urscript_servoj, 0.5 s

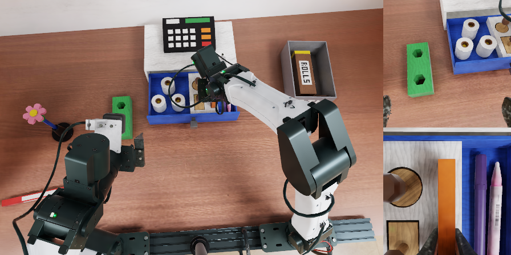R joints 26 120 85 -34 11 26, 434 -61 65, 39 -1 -92, -2 -100 1, 12. L joints -20 44 37 -33 -8 -7, 259 184 212, 76 -12 -64, -15 -99 1, 89. Camera 72 30 786, 32 -2 -95, -7 -100 0
servoj([0.4582, 2.0867, 1.4844, -0.6006, 0.1845, 0.4592]) # right
rq_move(224) # right
servoj([-0.3472, 0.7686, 0.6527, -0.5776, -0.1447, -0.1220]) # left
rq_move(20) # left

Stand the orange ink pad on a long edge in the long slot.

servoj([0.4493, 2.1113, 1.5141, -0.6166, 0.1646, 0.4568]) # right
rq_move(255) # right
rq_move(16) # left
